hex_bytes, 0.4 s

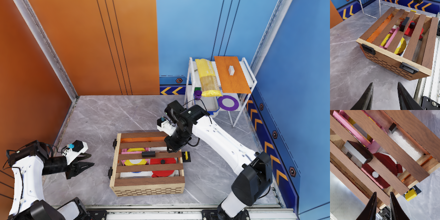R 22 680 370, -31 95 0, 70 22 68, 22. L -317 691 323, 70 58 41, 51 0 -86, 40. Camera 891, -1 76 65, 100 1 0

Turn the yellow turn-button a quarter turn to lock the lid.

7708D37EB7E1772A48C7980080080080080080097B
